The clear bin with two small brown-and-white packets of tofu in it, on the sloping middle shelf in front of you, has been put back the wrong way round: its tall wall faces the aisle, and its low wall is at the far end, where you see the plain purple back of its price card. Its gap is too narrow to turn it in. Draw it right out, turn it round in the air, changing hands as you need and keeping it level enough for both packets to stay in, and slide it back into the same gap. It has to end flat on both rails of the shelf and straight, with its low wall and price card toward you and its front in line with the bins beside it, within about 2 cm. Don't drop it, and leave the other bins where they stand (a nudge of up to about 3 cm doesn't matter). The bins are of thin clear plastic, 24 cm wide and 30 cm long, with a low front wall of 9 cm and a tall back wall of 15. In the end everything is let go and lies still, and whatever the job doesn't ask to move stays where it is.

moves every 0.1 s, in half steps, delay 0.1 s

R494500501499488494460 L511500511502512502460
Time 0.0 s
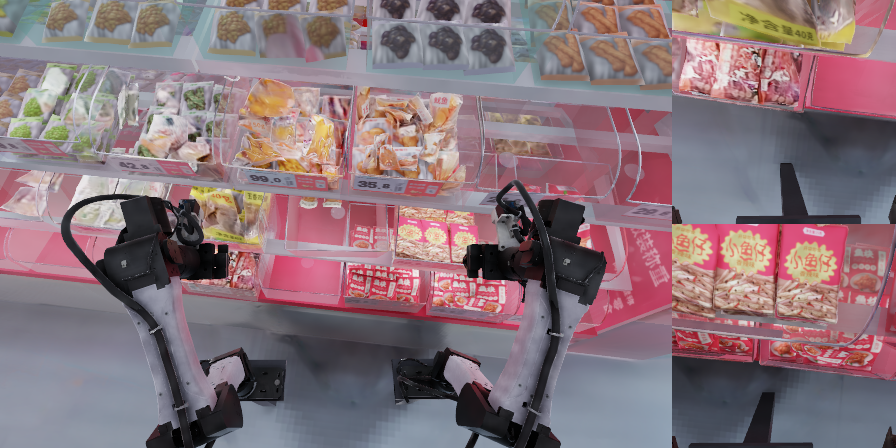C558 R582658328501588547600499500092 L434659329501588547600497503092

R486502501499478490460 L520502520502522504460
R482502502501470486482 L535502533507536507482
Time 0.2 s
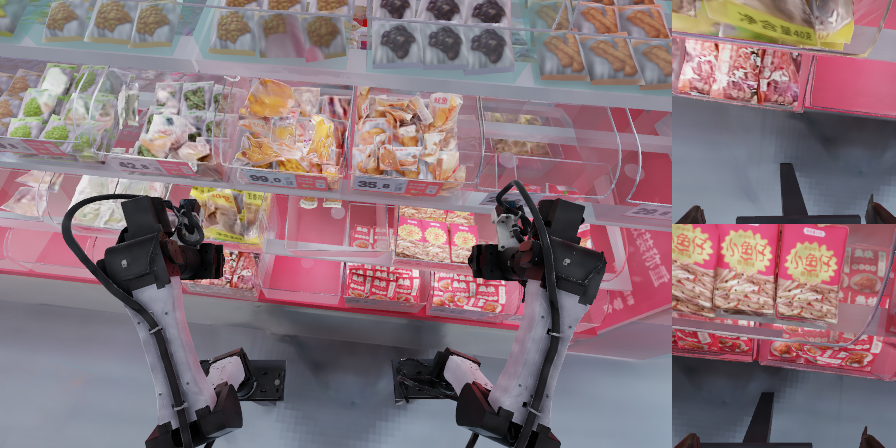C558 R580658329500589546600497506053 L436660331503588547600498498052

R480502500500464482500 L542504540507546509500
R482500500502462480500 L550504540509550509500
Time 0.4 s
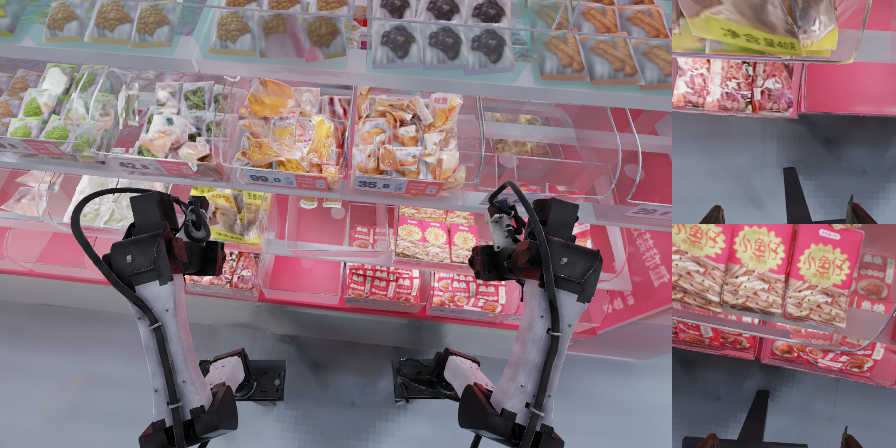C558 R579659329498589545599496512053 L439660333505587548599500490052

R482498500502462480500 L554506541509552509500
R484498500504462480500 L560504539509554507500
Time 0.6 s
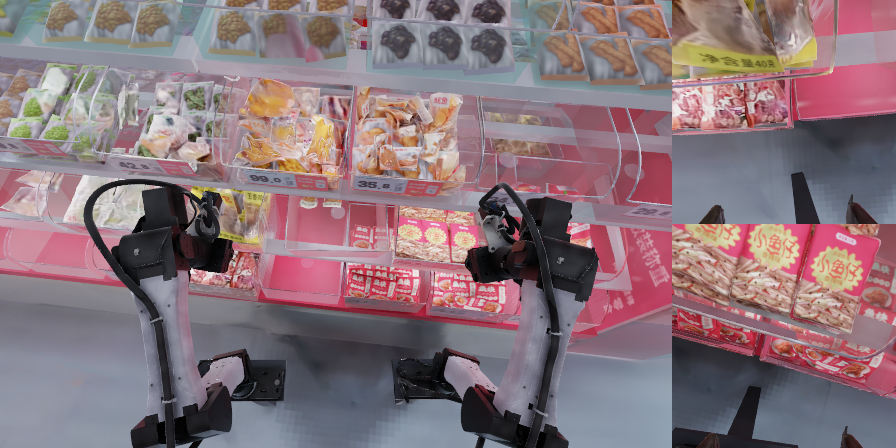C558 R577659329497589545597492522053 L442660336509587549597503477052

R484498500504462480500 L564504536511556507500
R484496500506462479500 L567502532511556505500
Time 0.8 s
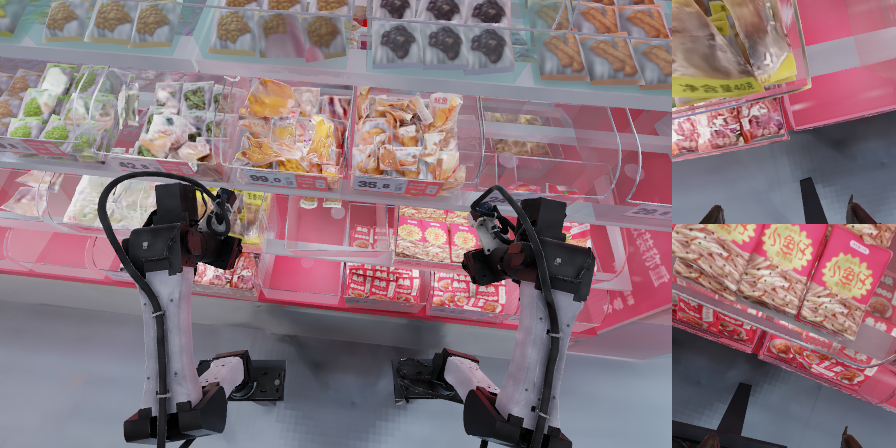C558 R576660328496590544594488531053 L447661340514586549593505465052

R482496502506462477500 L569502528513554505500
R484496501506462477500 L573500525513554505500
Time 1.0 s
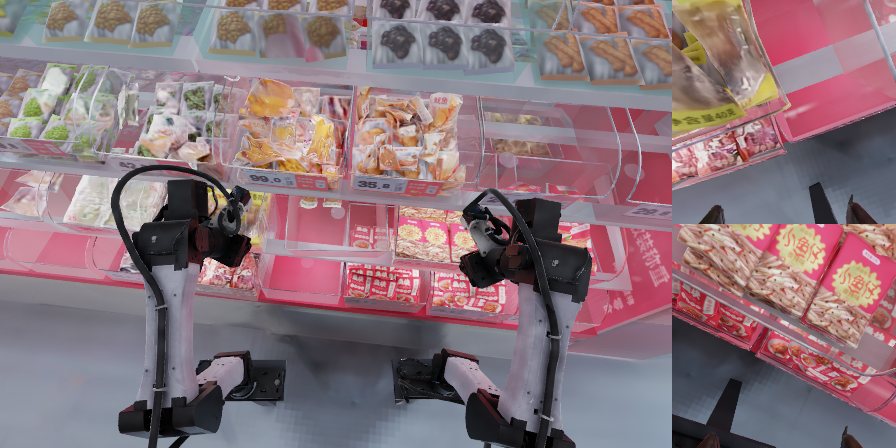C558 R574660328496589545590484541053 L452661342519585550588508453052

R484496501506462479500 L574500521513554505500
R486496501506462479500 L576500517513552505500
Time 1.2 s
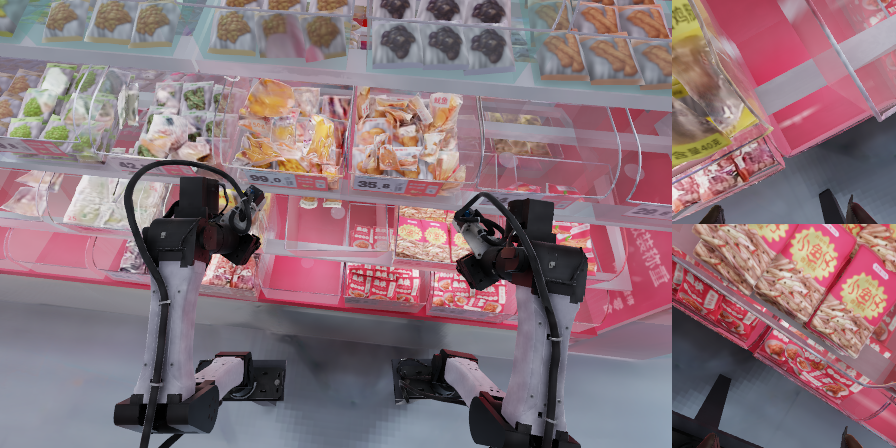C558 R572660328495589544583479551053 L459661345525583549579512440052

R484496501508462479500 L576500513514552505500
R484496500508462479500 L577498509514552503500
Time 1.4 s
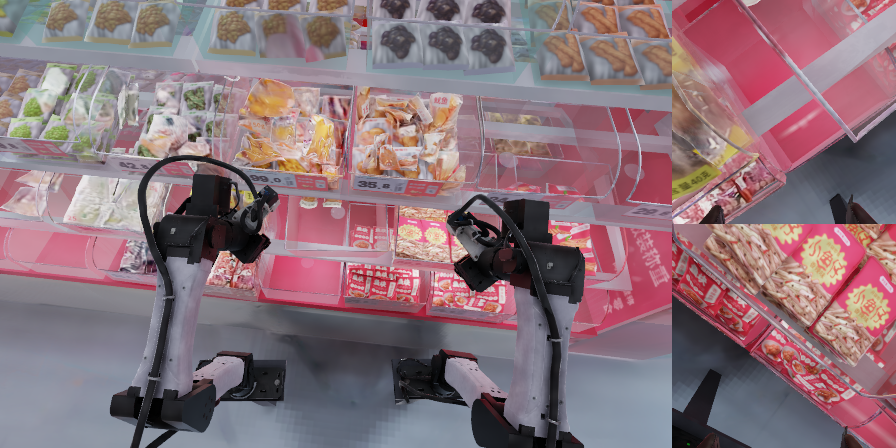C558 R570660328494589545577475559053 L465661346530582549571515431052

R484496500508462479500 L579498505514554503500
R484496500508462479500 L584498498514554503500
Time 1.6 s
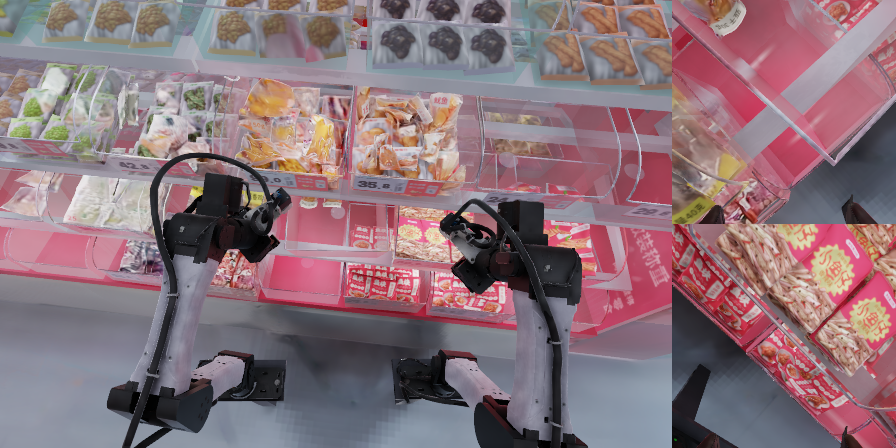C558 R569660327494589545570471566053 L471661346535581548561519423052

R484496500508462479500 L588498494514556503500
R486496499508464479500 L589500490514554501500
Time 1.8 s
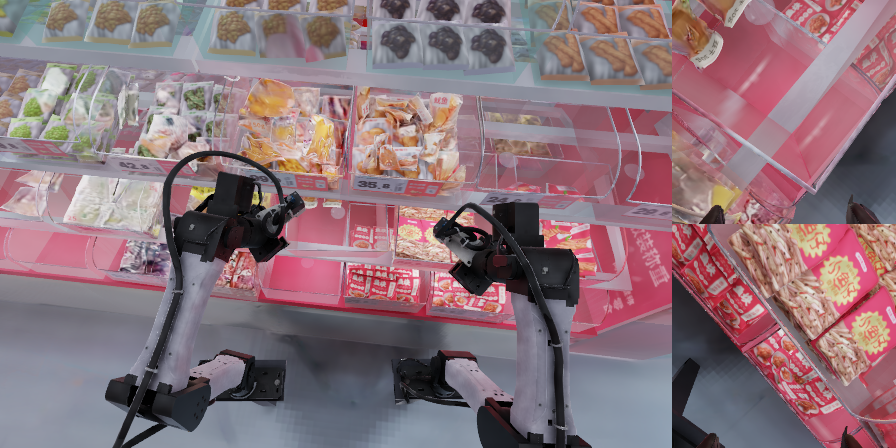C558 R567661327493589545562468572053 L478661346541579545550522416052

R486496499508464479500 L589502488514554501500
R486496499508464479500 L591508481514556501500
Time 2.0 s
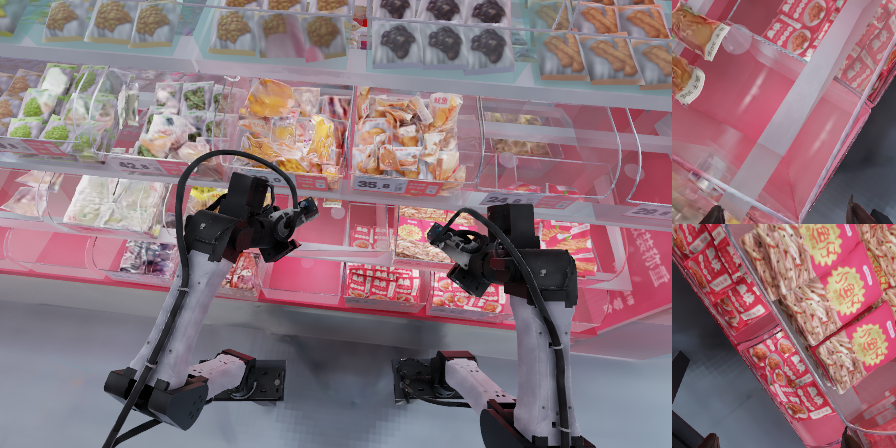C558 R566661327493589545555466576053 L483661346545578543542525412052

R486496499508464481500 L586508480512554501500
R492496501509474485500 L563508482510540501500
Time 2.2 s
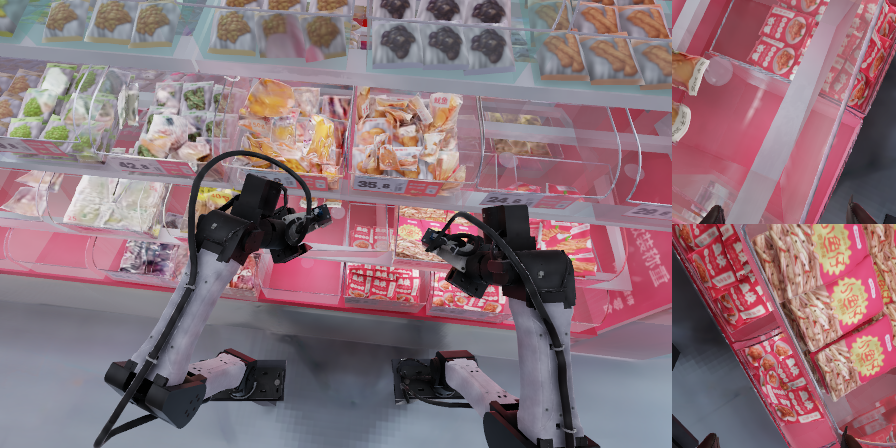C558 R565661326492589545547463580053 L490662344550577539529528409052

R492496501507476487500 L553506485510534501500
R492494501507478487500 L549506485508532499500
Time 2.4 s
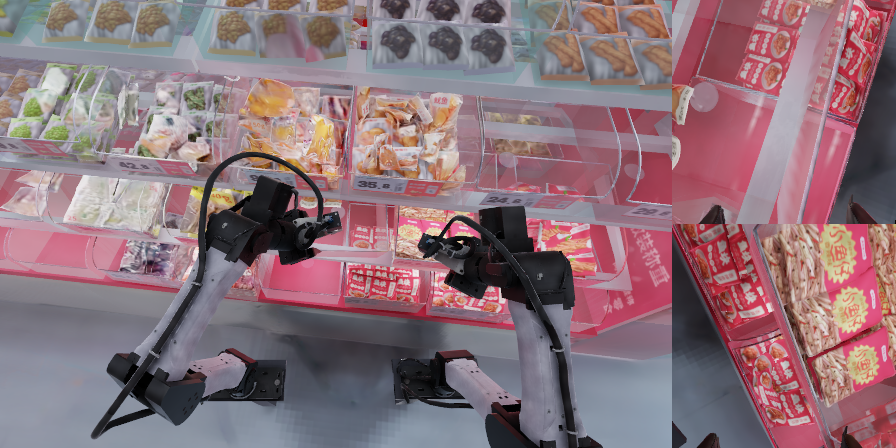C558 R564661326492589546539461583053 L494663343553577537520531407052

R492494501507480489500 L547506488508532499500
R494494501507482489500 L543508488506528499500
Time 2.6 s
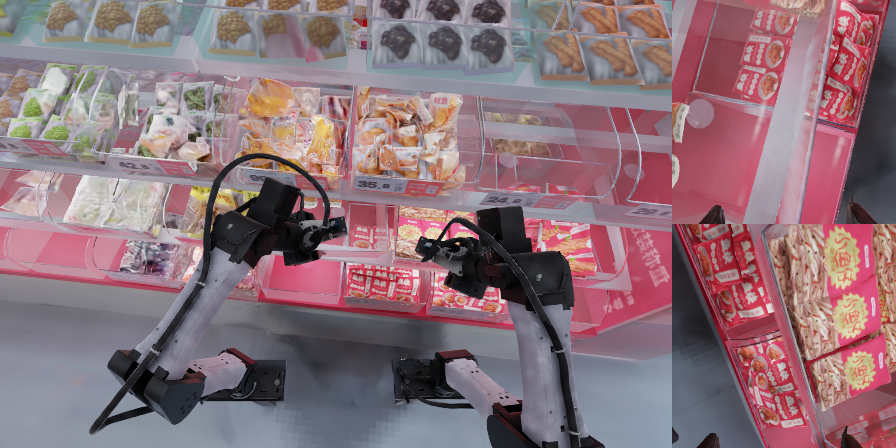C558 R564661326492589546534460585053 L497664342555576535514532406052

R496496500507488493500 L531504489506522499500
R496496502505488493500 L529502489504520500500
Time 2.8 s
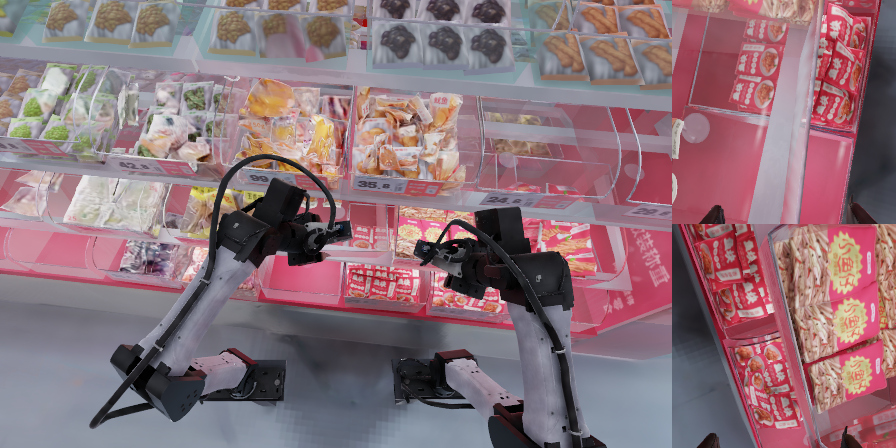C558 R563661326491588546532459585053 L499664342555576533511533406052

R496496502505488493500 L527502491504518500500
R494494501507486491500 L529502493506518497500
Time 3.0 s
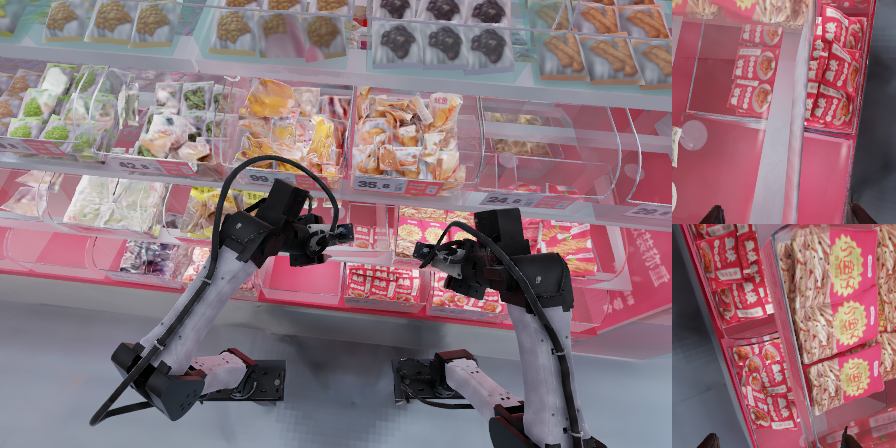C558 R563661326491588546528458586053 L500665342556577532508534406052

R494494501507486491500 L529500493506518497500
R494494503507486491500 L527502489504518498500
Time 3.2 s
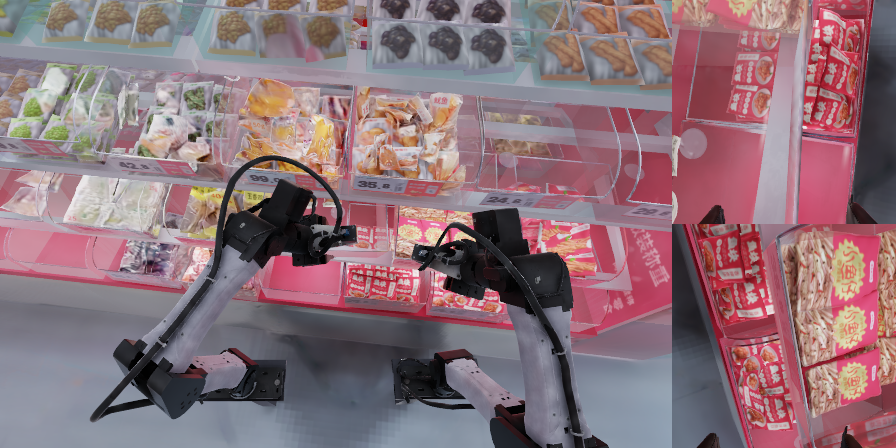C558 R562661325491588546525457587053 L502665341557576532505535406052

R496494502507488493500 L527504489504518498500
R498496502506490495500 L521502492504514498500
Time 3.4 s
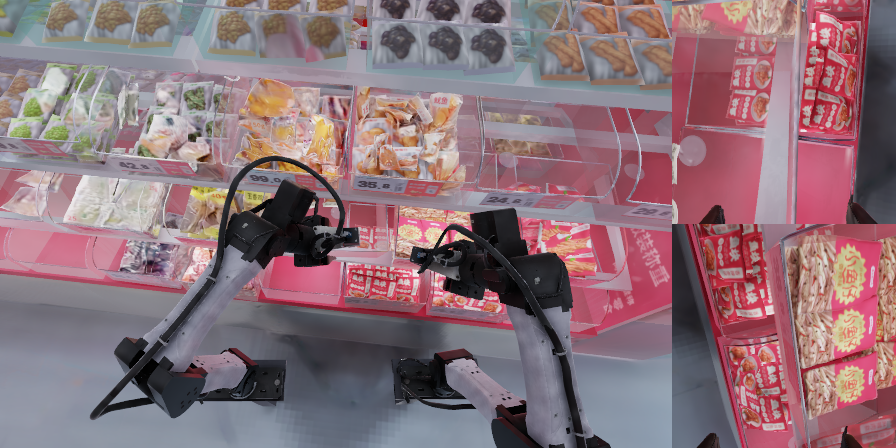C558 R562661325491588546522457587053 L503665341557576531503536407052

R498496502506494495500 L515500493502512498500
R498494502504496498500 L514500495502510498500
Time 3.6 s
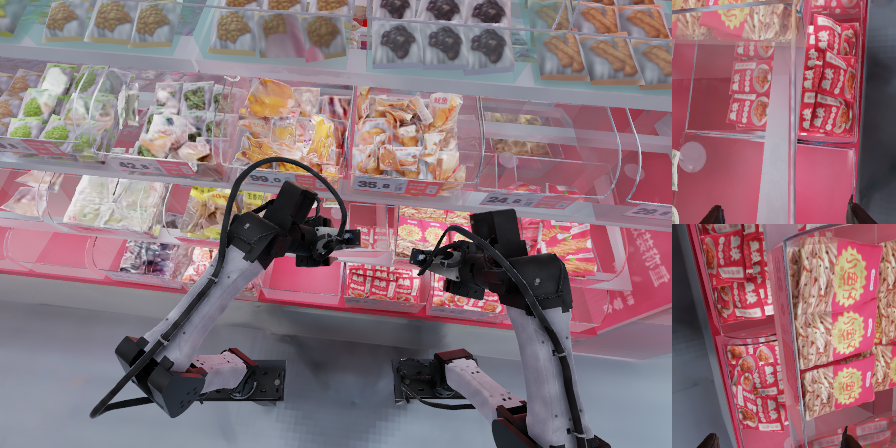C558 R562661325491588546520456588053 L503665341558576531502536407052

R498494502 L514500495502508498500
R500492502 L512498495502508498500
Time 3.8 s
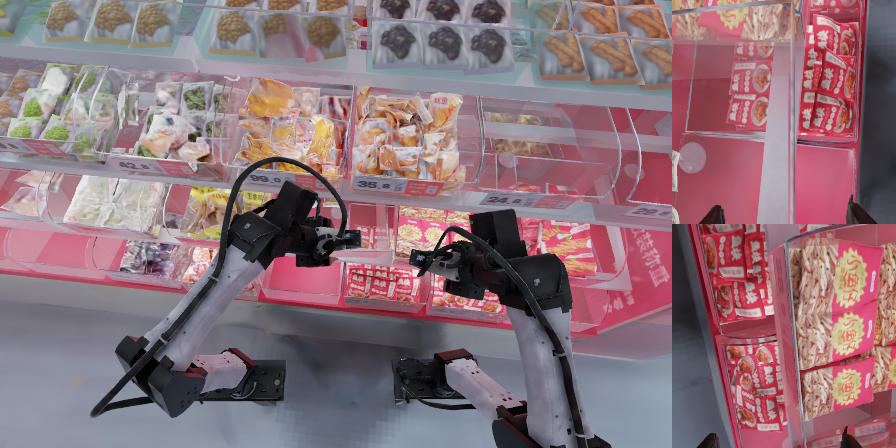C558 R562661325491588546520456588053 L503665341558576531502536407052

R500494502 L512498495500508498500
R500494502 L510498495500506498500
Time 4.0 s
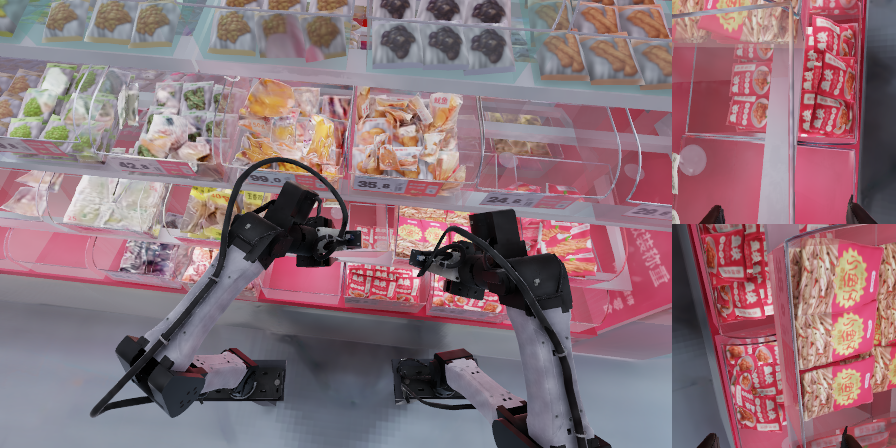C558 R562661325491588547519455587053 L504666341558576529500536407052

R500496502 L508498497
R500496502 L504496498
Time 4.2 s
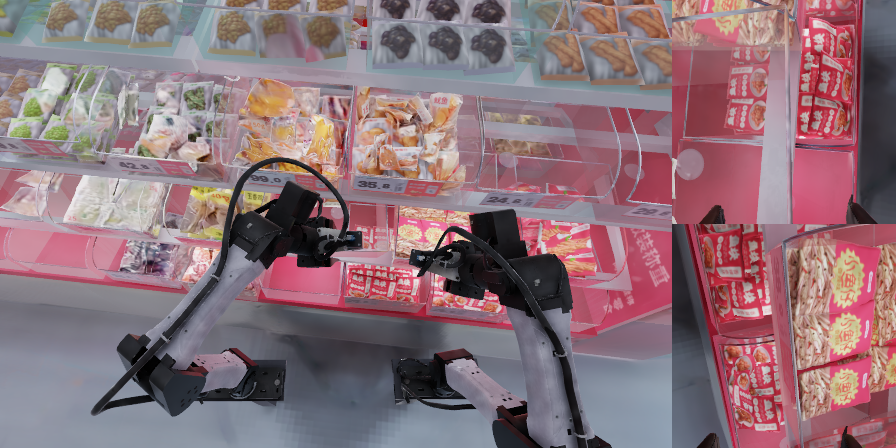C558 R562661325491588547519455587053 L504666340559576529499536407052

R498496502 L502496500
hold
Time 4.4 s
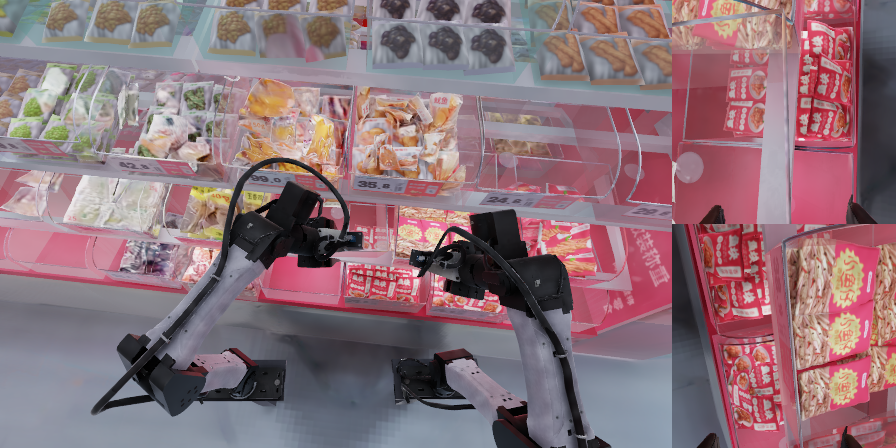C558 R562661325491588547519455587053 L505666340559576528499536407052

R500496500
R500496500
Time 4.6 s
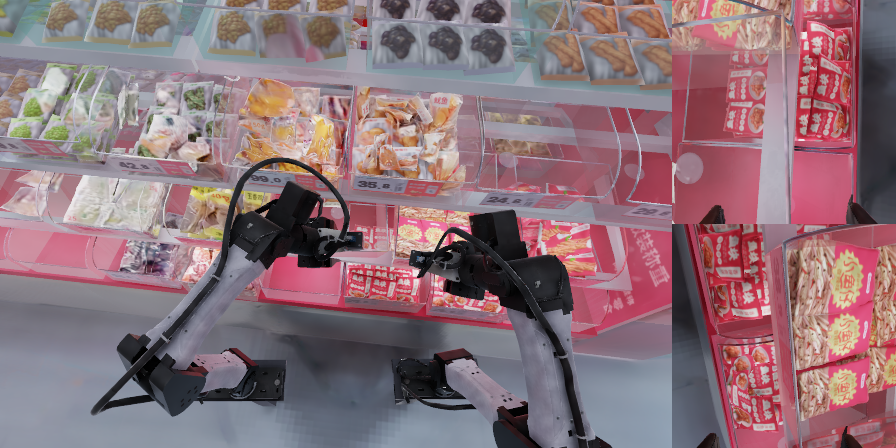C558 R562661325491587548519454587053 L505666340559575528499536407052

hold
hold
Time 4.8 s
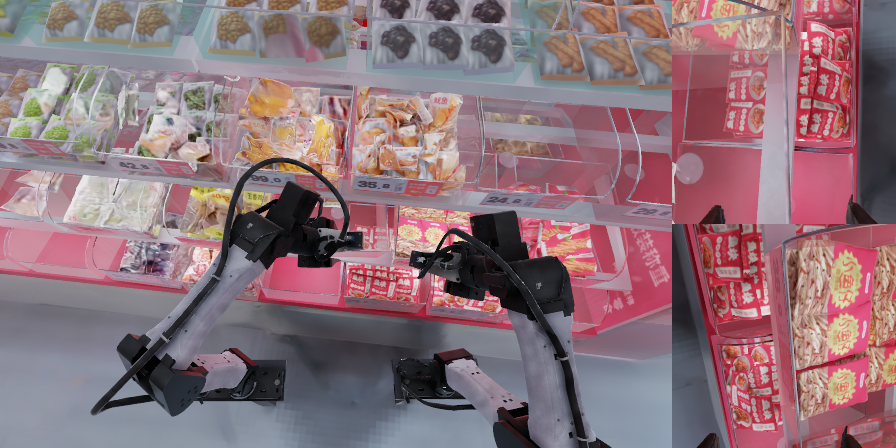C558 R562660325491587548519454587053 L505666340559575528499536407052

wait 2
L499526510501498506500
L500550516501494512500
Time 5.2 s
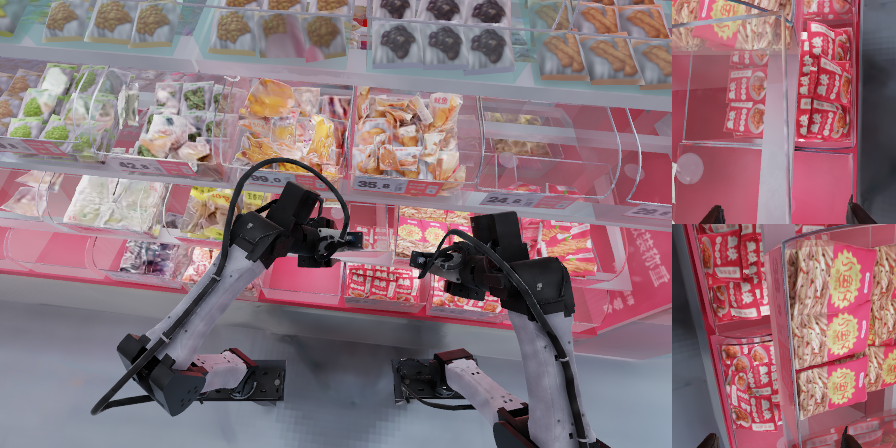C558 R562660325491587548519454587053 L505665341560575529499537407052

L496572516498492518500
L491564513498492518500
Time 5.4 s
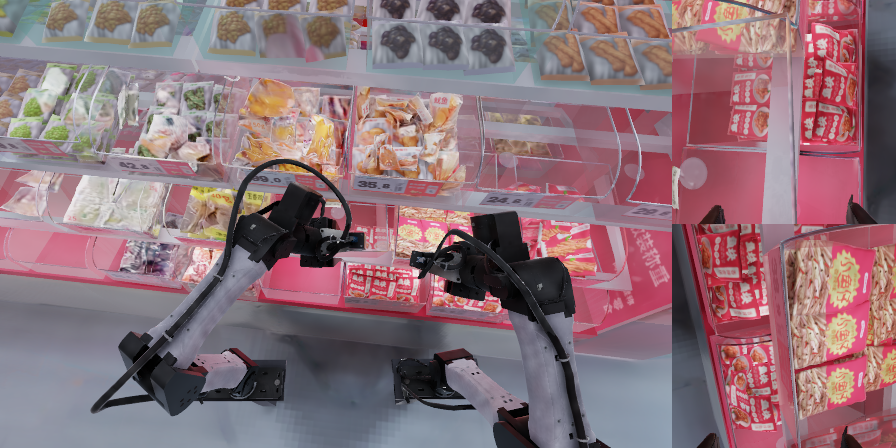C558 R562660325491587549519454587053 L506670342558576529498537407052

L488554517497492514500
L488546517499494510500
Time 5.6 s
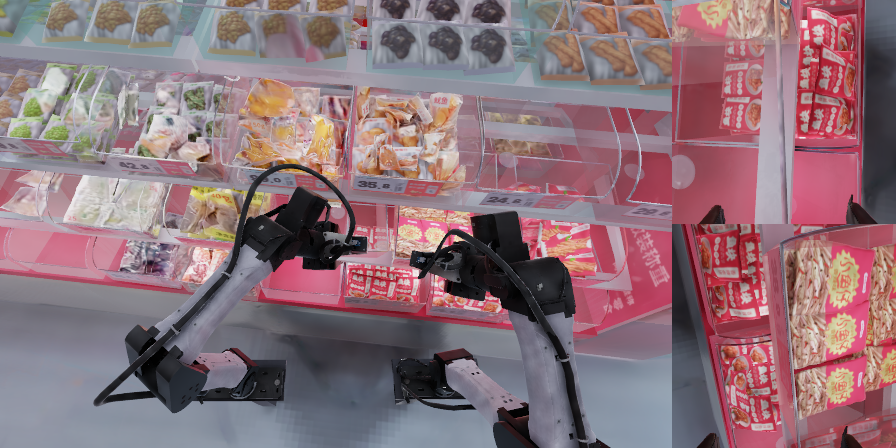C558 R562660325491587549519454587053 L506674343556578530498537407052

L490548517499494508500
L487546515499494508500
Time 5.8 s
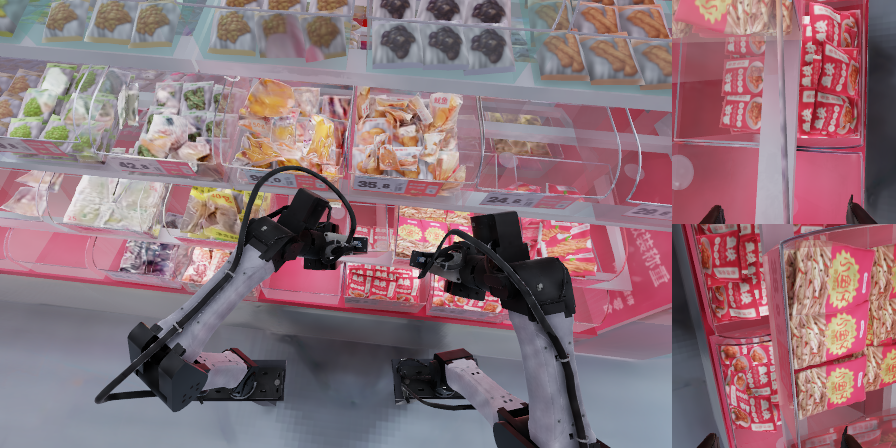C558 R562660325491587549519454587053 L507676344555578530498537407052

L487538513499496506500
L485534513499496506500
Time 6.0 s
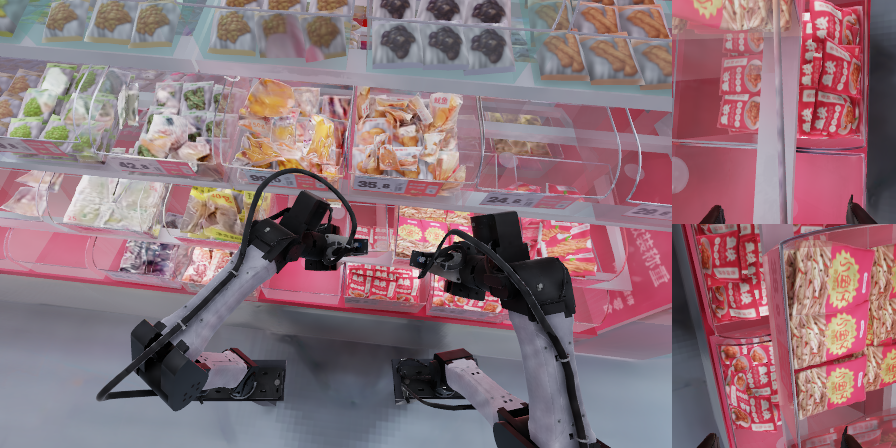C558 R562660325491587549519454586053 L507678344555578530497537407052

L487534511499496506500
L487534511497496506500
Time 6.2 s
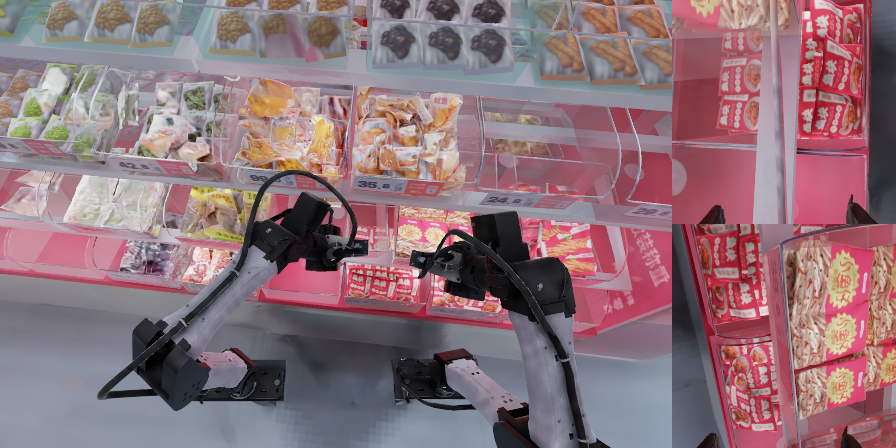C558 R562660325491587549519454586053 L507679345555578530497538407052

L485534511497496506500
L485530511497494506500
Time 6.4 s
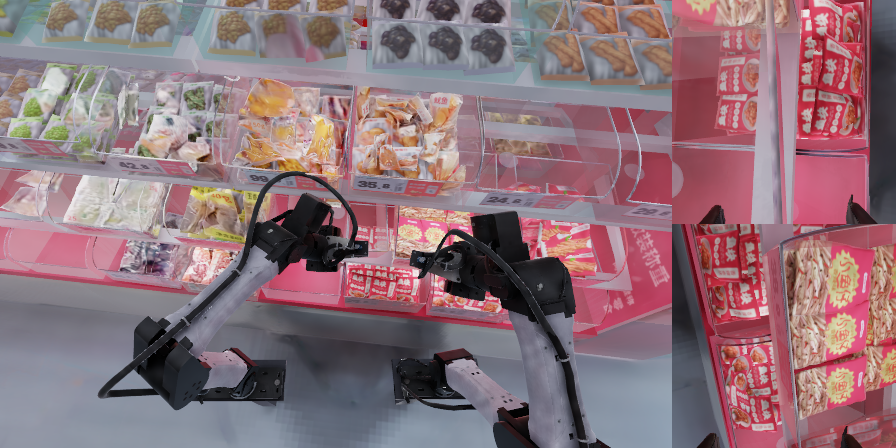C558 R562660325491587549519454586053 L508680345555578530497538407052

L485524509497494506500
L485518507498494504500
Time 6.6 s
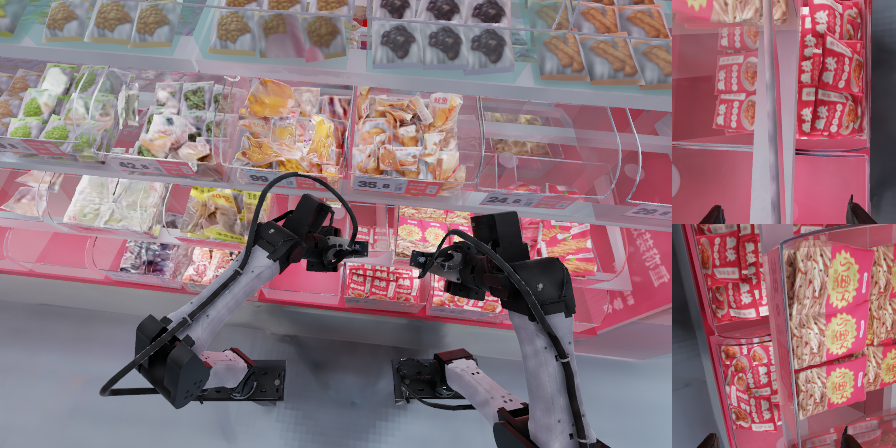C558 R562660325491587549519454586053 L508681345555578529497537407052

L485516507498494504500
L483516508498494504500
